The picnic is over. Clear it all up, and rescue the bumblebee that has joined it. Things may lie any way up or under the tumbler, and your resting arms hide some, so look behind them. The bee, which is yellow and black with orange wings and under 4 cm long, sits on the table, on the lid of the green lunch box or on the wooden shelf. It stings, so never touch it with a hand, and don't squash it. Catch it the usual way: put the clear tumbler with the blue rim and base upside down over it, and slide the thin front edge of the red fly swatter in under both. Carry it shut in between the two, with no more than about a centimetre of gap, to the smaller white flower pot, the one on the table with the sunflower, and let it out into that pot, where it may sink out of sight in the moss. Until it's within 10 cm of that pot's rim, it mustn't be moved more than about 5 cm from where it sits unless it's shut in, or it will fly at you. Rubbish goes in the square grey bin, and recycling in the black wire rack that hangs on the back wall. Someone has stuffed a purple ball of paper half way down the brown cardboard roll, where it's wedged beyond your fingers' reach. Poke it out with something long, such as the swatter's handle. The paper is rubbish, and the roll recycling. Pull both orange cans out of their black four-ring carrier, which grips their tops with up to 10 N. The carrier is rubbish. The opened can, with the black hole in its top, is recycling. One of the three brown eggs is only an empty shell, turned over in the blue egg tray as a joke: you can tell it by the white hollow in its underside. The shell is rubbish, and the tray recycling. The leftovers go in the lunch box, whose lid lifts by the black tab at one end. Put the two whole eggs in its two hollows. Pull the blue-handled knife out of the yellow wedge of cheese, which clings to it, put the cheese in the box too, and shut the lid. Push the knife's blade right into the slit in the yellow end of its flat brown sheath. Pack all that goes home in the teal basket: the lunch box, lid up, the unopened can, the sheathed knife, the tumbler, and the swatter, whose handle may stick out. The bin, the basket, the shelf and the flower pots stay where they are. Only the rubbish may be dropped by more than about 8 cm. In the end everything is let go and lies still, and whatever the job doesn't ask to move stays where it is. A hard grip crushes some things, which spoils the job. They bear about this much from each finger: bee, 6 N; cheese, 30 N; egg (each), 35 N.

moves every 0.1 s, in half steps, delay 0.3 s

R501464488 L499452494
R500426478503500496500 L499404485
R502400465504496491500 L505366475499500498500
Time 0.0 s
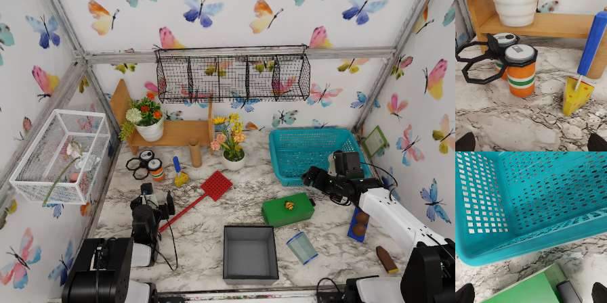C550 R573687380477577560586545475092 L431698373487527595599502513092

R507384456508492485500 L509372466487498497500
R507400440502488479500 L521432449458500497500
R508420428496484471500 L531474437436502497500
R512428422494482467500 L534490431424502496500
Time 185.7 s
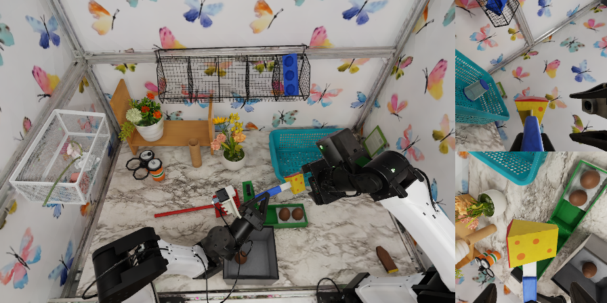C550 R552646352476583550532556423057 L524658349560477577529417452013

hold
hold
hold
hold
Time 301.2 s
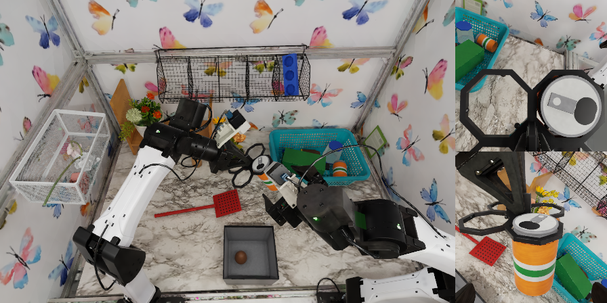C550 R527625337460542582573461556091 L511630357587548506521474406007

R478526545499498498500
R471534553499494498500
R459538548497490499500
R454528537498486501500
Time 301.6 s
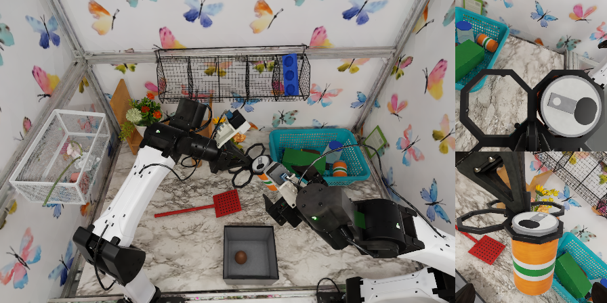C550 R527626339461542582574461555091 L511630357587548506521474406007

R458516528500488504500
R465512523500490504500
R469512518500490504500
R473512518500492504500
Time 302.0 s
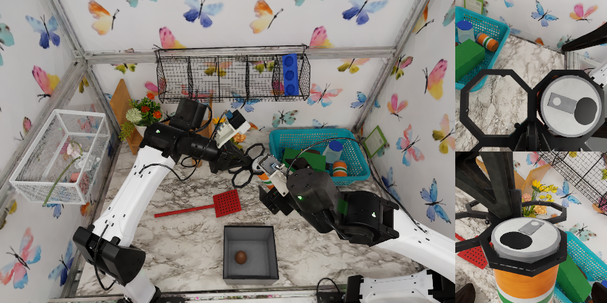C550 R525631348463544582573459555091 L511631357587548507522474406007

R474516516499492503500
R474514516499492503500
R478512509499494503500
R482504505502494504500
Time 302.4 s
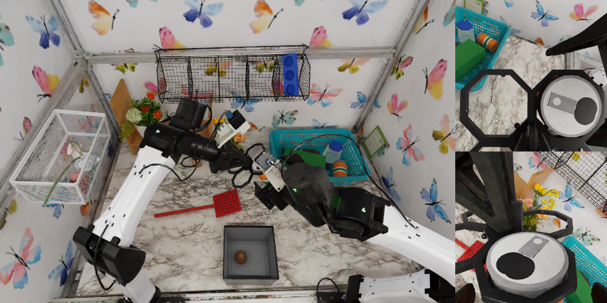C550 R523632351461543581573460556091 L511631357587548507522474406007

R487496500502496504500
R487496500
R488498499
R489498501
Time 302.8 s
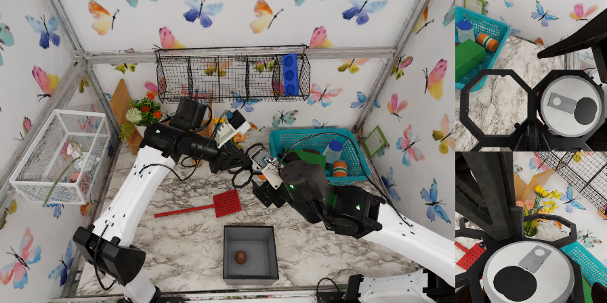C550 R521632353461543581573460556091 L511631357587548507522474406007

R489498501
R489498501
R489498501
R492498502
R494498501
R495500498
R496502497
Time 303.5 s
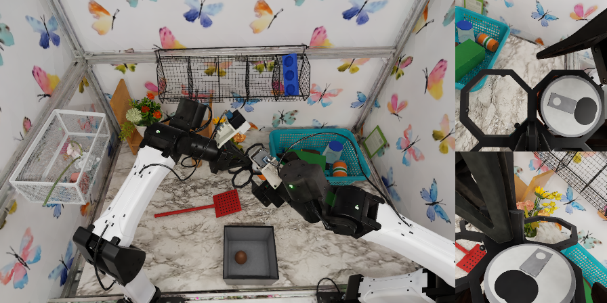C550 R521632353460543581573460556091 L511631357587548507522474406007

hold
hold
R500504500
hold
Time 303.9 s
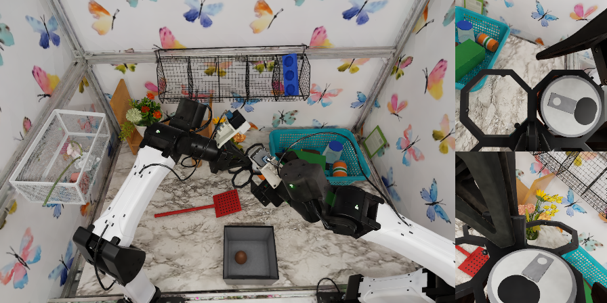C550 R520632353459542581573461557091 L511631357587548507522474406007

R500504500
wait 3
R503504501500500500460
R503502501500500500460
R500500500500500500460
R499496498501500502460
R500496500501500502460
